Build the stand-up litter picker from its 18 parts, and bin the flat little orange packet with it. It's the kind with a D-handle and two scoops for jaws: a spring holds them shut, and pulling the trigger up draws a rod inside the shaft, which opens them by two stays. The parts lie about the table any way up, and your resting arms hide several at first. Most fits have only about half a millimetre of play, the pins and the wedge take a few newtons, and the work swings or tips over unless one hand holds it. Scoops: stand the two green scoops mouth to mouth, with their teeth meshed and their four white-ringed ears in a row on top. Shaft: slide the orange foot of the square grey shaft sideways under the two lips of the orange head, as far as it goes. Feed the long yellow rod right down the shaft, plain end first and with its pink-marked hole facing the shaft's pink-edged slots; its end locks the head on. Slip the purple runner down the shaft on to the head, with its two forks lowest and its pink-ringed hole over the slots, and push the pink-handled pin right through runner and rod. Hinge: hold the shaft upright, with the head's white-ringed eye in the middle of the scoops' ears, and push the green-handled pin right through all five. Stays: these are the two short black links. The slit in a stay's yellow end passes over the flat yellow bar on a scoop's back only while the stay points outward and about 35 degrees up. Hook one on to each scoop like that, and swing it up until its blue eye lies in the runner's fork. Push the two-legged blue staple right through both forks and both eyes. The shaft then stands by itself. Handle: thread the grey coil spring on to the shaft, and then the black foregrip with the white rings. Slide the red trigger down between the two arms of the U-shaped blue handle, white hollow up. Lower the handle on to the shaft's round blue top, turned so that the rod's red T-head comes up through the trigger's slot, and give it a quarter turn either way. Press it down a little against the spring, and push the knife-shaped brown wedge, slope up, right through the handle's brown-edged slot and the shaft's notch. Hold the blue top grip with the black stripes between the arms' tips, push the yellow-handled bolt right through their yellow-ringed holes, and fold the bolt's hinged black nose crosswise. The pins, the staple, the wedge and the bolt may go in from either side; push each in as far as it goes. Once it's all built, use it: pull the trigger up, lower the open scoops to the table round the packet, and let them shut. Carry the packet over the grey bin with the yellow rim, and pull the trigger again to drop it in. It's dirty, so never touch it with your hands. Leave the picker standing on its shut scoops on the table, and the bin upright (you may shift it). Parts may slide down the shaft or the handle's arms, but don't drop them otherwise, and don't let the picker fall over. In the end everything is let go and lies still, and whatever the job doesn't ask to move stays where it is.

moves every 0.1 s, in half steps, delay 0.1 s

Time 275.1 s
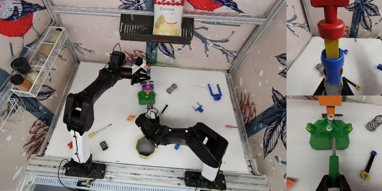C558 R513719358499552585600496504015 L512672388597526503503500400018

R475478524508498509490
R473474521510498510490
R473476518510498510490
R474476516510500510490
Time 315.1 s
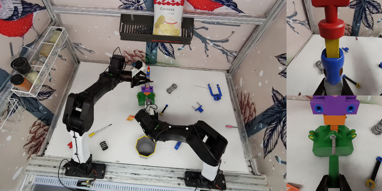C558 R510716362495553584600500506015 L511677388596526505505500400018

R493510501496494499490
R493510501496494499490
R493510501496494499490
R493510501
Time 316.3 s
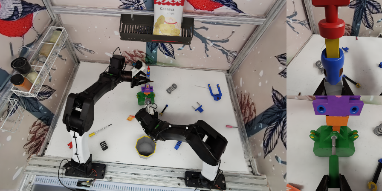C558 R509717362494554584600500508015 L511677388596526504505500400018

R501506496
R501506496
R503506497
R503506497
R503506497
R501506496
R501506499
R502506493499502499490
R503506489
R505506485501502499490
R506506483
R505510482
R505512485
R504510487
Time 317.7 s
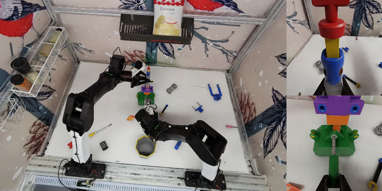C558 R509717362494553584600499508015 L511677388596526504505500400018

R503510489
R503506489
R504504490
R504502490
R503500492
R506500492
R506500492
R504502493
R506504492
R507508493
R507510493
R507510493
R509508495
R507506496
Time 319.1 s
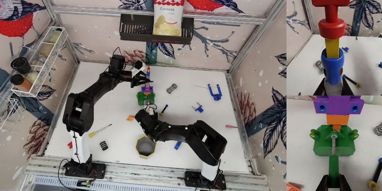C558 R509717362494553584600499508015 L511677388596526504505500400018

R507504496
R507502496
R507500496
R506498497
R506500497
R506502497
R506504497
R504504499
R504504501
R504504501
R504504501
R504504501
R504504501
R504504501
R504502501
R503504500
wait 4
R501502507501502499490 L503502494
R501502513504502499490 L504504490497502500490
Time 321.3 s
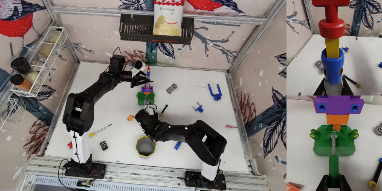C558 R509717362494553585600499508015 L511677388596526504505500400018

R500500520 L506504489494504500490
R501498524 L504504487494504500490
R504498527 L504504487492504500490
R504498530500500500490 L503504486492504500490
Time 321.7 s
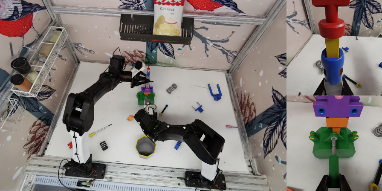C558 R509717364496551586600499505015 L511678388596526504505500400018

R502498526 L503506486492504500490
R501496530 L505506485492504500490
R504496533 L506506483490504501490
R504496533 L507508482487504501490
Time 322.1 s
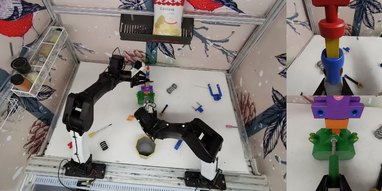C558 R509717366496551586600499505015 L511677389597525506505503400018

R505496528 L507508479484506501490
R505496528 L507508479484506501490
R504496533 L508506476486506500490
R504496533 L507506479486506500490
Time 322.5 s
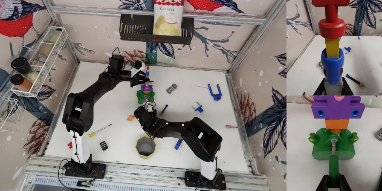C558 R508717368496551586600499505015 L510677389596526507506504400018

R505496537 L506506477484506501490
R506496538 L509506475483508500490
R505496537 L509506475483508500490
R506496535 L509506472483508500490
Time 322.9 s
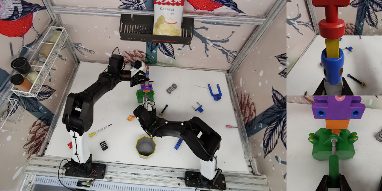C558 R508717369497551586600498505015 L510677390596526509507506400018

R508496531 L510506471482510498490
R508496528 L510506471480510500490
R508496528 L509506469480510500490
R508496528 L511506468480510500490
R508496528 L511506468480510500490
R508496528 L509506469480510500490
R508496528 L511508468480510500490
R508496528 L509506469480510500490
R508496528 L509506469480510500490
R508496528 L509508469480510500490
R508496528 L509506469480510500490
R508496528 L509506469480510500490
R508496528 L509506469480510500490
R508496528 L511508468480510500490
R508494531 L511508468480510500490
R508492531497500503490 L512508466479510498490
R508490531 L513510465477512500490
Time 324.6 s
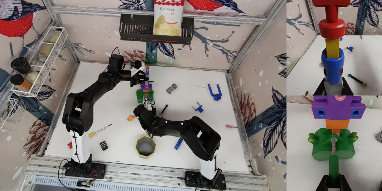C558 R508717369497552585600497506015 L510677391596526509508506400018

R508490531496500504490 L513510462477512500490
R508490531496500507490 L515512461476512498490
R508490531496500507490 L516512459475514499490
R508490531498500507490 L516512456473514498490
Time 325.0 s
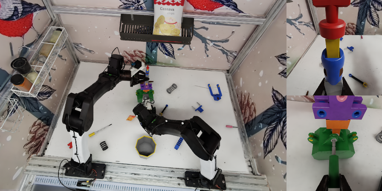C558 R508717370497554584600496506015 L510677391596526510508507401018

R509490530500500508490 L518514455473514498490
R509492530503500509490 L515514455473514498490
R509492530504500510490 L514514456473514498490
R509492530505500509490 L511514456473514498490
R509494530507500510490 L511514456473514498490
R509494530510500510490 L511514456473514498490
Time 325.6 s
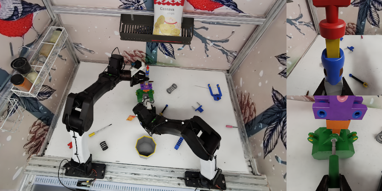C558 R508717370497554584600496506015 L510677391596526510508507401018

R509496530513500510490 L511514456473514498490
R509496530514500509490 L514514456473514498490
R509494530513500507490 L514514456473514498490
R508494528511500506490 L515514455473514498490
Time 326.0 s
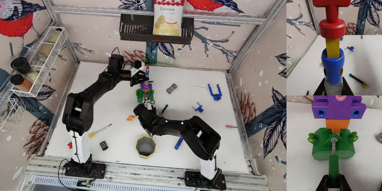C558 R508717370496551586600498506015 L510677391596526510508507401018

R509494527511502506490 L518514455472514499490
R509492527511502506490 L518514455472514499490
R509492527510502504490 L518514455472514499490
R511492526507502504490 L516514454472514499490
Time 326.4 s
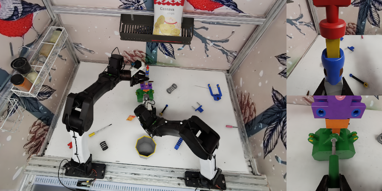C558 R508718370496550587600498506015 L510677391596526510509507401018

R509490524506502506490 L515514455472514499490
R509490524504502504490 L514514454472516499490
R509488524501502504490 L514514454472514499490
R511488526499502504490 L514514454472514499490
R511486526 L515514455472516499490
R509486524 L514514454472516499490
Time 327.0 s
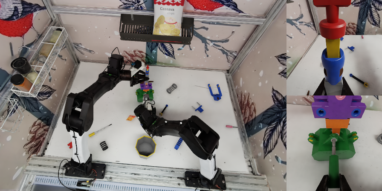C558 R508718371496550587600497506015 L510677391596526510509507401018

R511488526 L516514454470516498490
R509488524 L516514454470514498490
R509488524500500506490 L515514455470514498490
R509488524500500506490 L515514455470514498490
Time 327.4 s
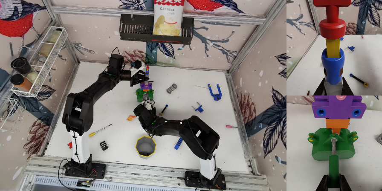C558 R508718371496550586600497506015 L510677391596526510508507401018

R509488524500502506490 L516514454470514498490
R509488524500502506490 L516514454470514498490
R509488524500500506490 L515514455470514498490
R509488524500500506490 L514514454470514498490
R509488524501500507490 L515514452470516498490
R509488524501502507490 L515514455470514498490
R509488524501502507490 L516514454470514498490
R509488524501500507490 L514514454470514498490
R500500500500500500490 L500500500500500500490
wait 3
R503494509497500503490 L507506479487508498490
R504490516 L512510463479512498490
R508486520496502504490 L517514451472516499490
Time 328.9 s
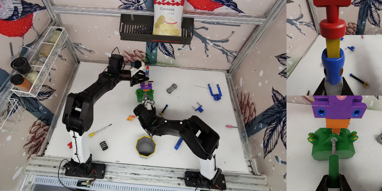C558 R508718371497551586600497506015 L510677391596526510509507401018

R508484520496502504490 L517514451470516498490
R508482526493500507490 L517516451470516498490
R509480530491500508490 L518516449469516499490
R509480530491498511490 L519516448468516498490
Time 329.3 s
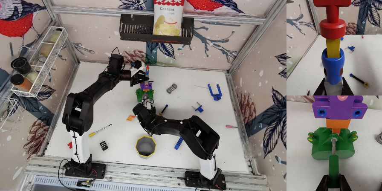C558 R508717371498553585600495506015 L510677391596526510509508401018

R509480530493498510490 L519516448468516498490
R509482530497500511490 L521518447468518498490
R509484530498500510490 L522518445468518498490
R509484530501500510490 L519518445468518498490
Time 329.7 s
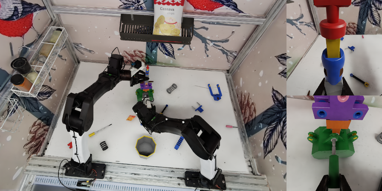C558 R508717371497556583600495506015 L510677391596526510509508401018

R508486528503500511490 L518518447468518498490
R508486528505500511490 L515518447468518498490
R508486528508502511490 L515518447468518498490
R508488528510502513490 L514518448468518498490
R509490527511502512490 L512518446468518498490
R509490527514502512490 L515518447468518498490
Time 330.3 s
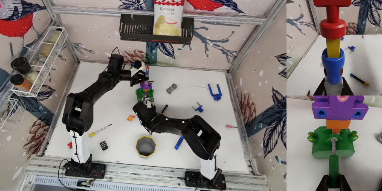C558 R508717371497556583600496506015 L510677391596526510509508401018

R509490527515502510490 L515518447468518498490
R508490528515502510490 L518518447468518498490
R508490528515502507490 L519518445466518499490
R508488528514502506490 L521518447468518498490
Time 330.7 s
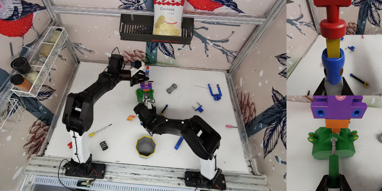C558 R508717371495553585600498507015 L510677391596526510509508401018

R509488527514502506490 L522518445468518498490
R509488527513502504490 L521518447466518499490
R509486527511502506490 L521518447466518499490
R509486527510502504490 L518518447466516499490
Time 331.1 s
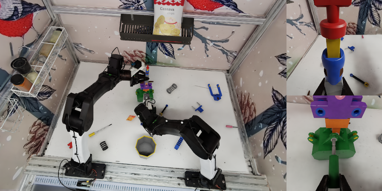C558 R508718371495551586600498507015 L510677391596526510509508401018

R509484527507502504490 L518518447468516498490
R509484527506502506490 L518518447468516498490
R509482527504502504490 L517518448466516499490
R508482528501502504490 L517518448468516498490
R508480528499502504490 L518518447468518498490
R508480528 L518518447468518498490
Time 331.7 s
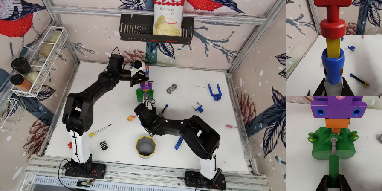C558 R508718371495552585600498507015 L510677391596526510509508401018

R509482527500502506490 L518518447466518499490
R509482527501502507490 L518518447466518499490
R509482527503502509490 L518518447466518499490
R509482527503502509490 L518518447468518498490
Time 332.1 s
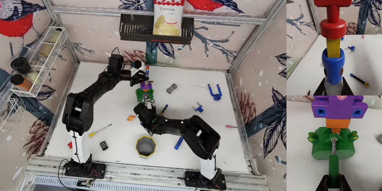C558 R508717371496553585600497507015 L510677391596526511509508401018

R509482527503502509490 L518518447468518498490
R509482527503502509490 L518518447466518499490
R509482527503502509490 L518518447466518499490
R509482527503502509490 L518518447468518498490
R509482527503502509490 L518518447468518498490
R509482527503502509490 L518518447468518498490
R509482527503502509490 L518518447468518498490
R509482527503502509490 L518518447466518499490
R500500500500500500490 L500500500500500500490
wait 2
L503502497
R504492510497502503490 L509508475486508500490
R505486517496502504490 L515514455477512500490
R509482521494504506490 L520520442470516498490
R509482521496504507490 L520520442469516499490
R511480526493502507490 L520520442466518499490
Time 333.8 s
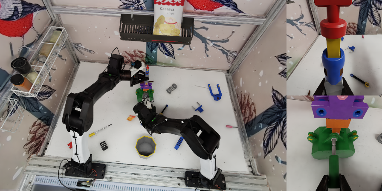C558 R508717371497555583600496506015 L510677391596526511509508401018

R511478531490502510490 L520520440463520499490
R509476530490502510490 L522520440463520499490
R509478530491502511490 L524520438462520498490
R512480530497502511490 L525522437460520499490
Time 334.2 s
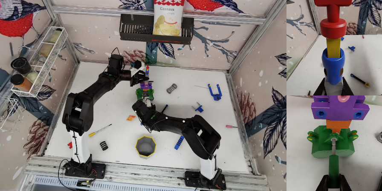C558 R508716371498560580600495506015 L510677391596526511509508401018

R511482531500502511490 L525522437460520499490
R511484531503502511490 L522522437460520499490
R509486530507502510490 L521522438460520499490
R509488530510502510490 L518522438460520499490
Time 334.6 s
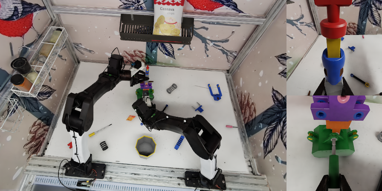C558 R508716371497561579600496507015 L510677391596526511509508401018

R511488529513502510490 L515522438460520499490
R511490529517502512490 L515522438460520499490
R511490529518502510490 L515522438460520499490
R511490529520502509490 L517522437460520499490
R511490529521504507490 L517522437460520499490
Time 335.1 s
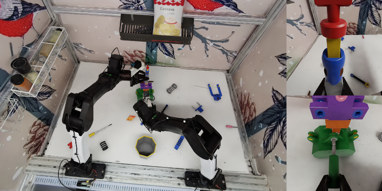C558 R508717371495558582600498507015 L510677391596526511509508401018

R511490529521504507490 L520522437460520499490
R508490528521504507490 L524522435460520499490
R508490528520504506490 L525522437460520499490
R509488527518504505490 L525522437460520499490
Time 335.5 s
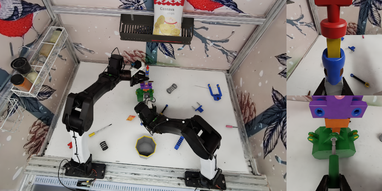C558 R508718371494554584600500507015 L510677391596526511509508401018

R509486527515504505490 L525522437460520499490
R509484527513504504490 L524522438460520499490
R509482527510504504490 L521522438460520499490
R509482527508504503490 L521522438460520499490
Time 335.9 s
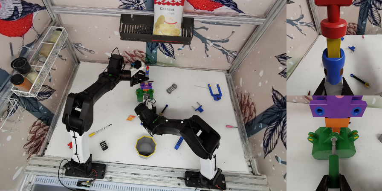C558 R508718371494552585600499507015 L510677391596526511509508401018

R509480527506504503490 L518522438460520499490
R508478528503504503490 L518522438460520499490
R508478528499504504490 L518522438460520499490
R511476529496504504490 L521522438460520499490
R511476529497504506490 L521522438460520499490
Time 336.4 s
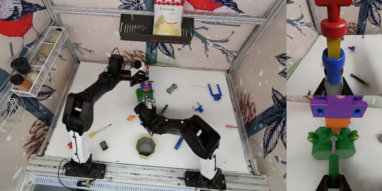C558 R508718372496554584600498507015 L510677391596526511509508401018

R511478529501504507490 L521522438460520499490
R511480529503504509490 L520522437460520499490
R511480529503504509490 L521522438460520499490
R511480529503504509490 L521522438460520499490
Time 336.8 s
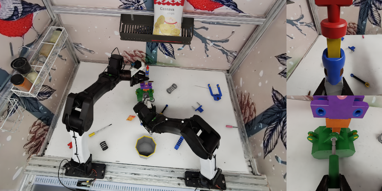C558 R508717372496555583600497507015 L510677391596526511509508401018

R511480529503502509490 L520522437460520499490
R511480529504502510490 L520522437460520499490
R511480529504502510490 L521522438460520499490
R511480529504502510490 L521522438460520499490
R511480529504502510490 L521522438460520499490
R511480529504502510490 L520522437460520499490
R511480529504502510490 L521522438460520499490
R511480529504504510490 L521522438460520499490
R500500500500500500490 L500500500500500500490
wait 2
L501502496
L502500493496502499490
L502500490493504498490
L504500487492504500490
L503500486489506500490
R503500497 L502500482486506500490
R502500493 L502500479484506498490
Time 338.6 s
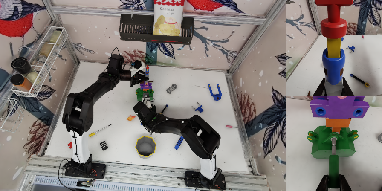C558 R508717371496555583600497507015 L510677391596526511509508401018

R503500489 L503500480484506498490
R503502483 L503500480486506500490
R503502480 L503500480486506500490
R505502476 L502502482486506500490
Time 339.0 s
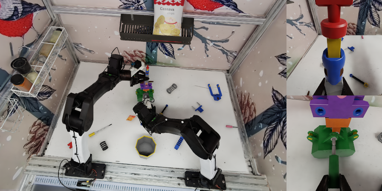C558 R508718371497555584600497506015 L510677391596526510508507401018

R506502475 L503502483486506500490
R506502472 L502502484489504500490
R506502477 L502502487490502501490
R505502482 L502502490492502500490
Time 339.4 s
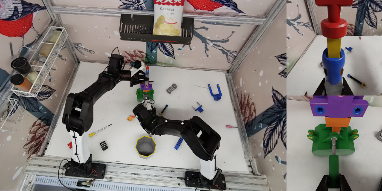C558 R508717369497554584600497505015 L510677390596525507506505400018

R505502479 L502504493493500501490
R506500475 L502504493493500501490
R508500470 L502502493493500501490
R510500471 L501502496
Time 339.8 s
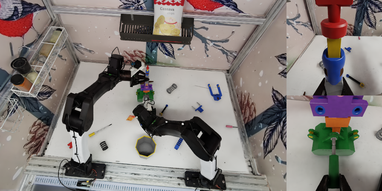C558 R508717367497554584600497505015 L510677389596526506506502400018

R508500470496498501490
R508500470
R509498472
R509498472 L499496504507500499490
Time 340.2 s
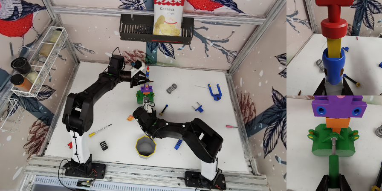C558 R508717364496554584600498506015 L510678388596527505506498400018

R509498472496498501490 L498494507507500499490
R510498471 L497492508510500499490
R510496471 L498492510511498497490
R510496471 L498490513513498499490
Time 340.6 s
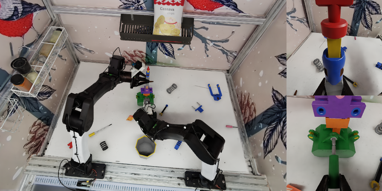C558 R508717362495555583600499506015 L511678387596527503505494400018

R510496476 L497490514516496499490
R510496482 L495492515516496499490
R510496485 L495492518516496499490
R510496485 L495492518514496500490
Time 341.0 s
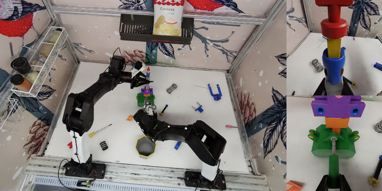C558 R509717361495555583600500506015 L511678386596526502504494400018

R510496485 L497492517514496500490
R510496485 L495492515514496500490
R507496487 L497492517514496500490
R502494493 L497492517513496499490
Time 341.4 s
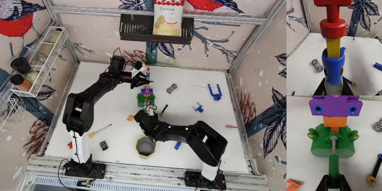C558 R510718360495556583600499506015 L511678386596526502503494400018

R499494496 L495492515511496500490
R497496497 L497494514511496500490
R497496500 L498494513508496500490
R497496503 L500496511508496500490
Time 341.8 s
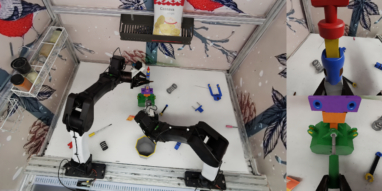C558 R511718359496557582600498506015 L511678386597526502503496400018

R497494503 L500496511508496500490
R497496503 L500496508507496502490
R497494503 L500496508506496500490
R491486508504502507490
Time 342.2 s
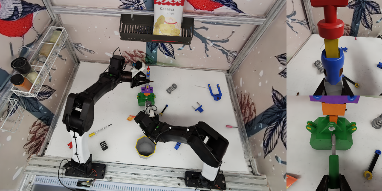C558 R512720357497559580600496507015 L511678388596526504505499400018

R487480512505502509490
R487480512507502507490
R487480512507500507490 L499502496
R490480513507502507490 L499502496
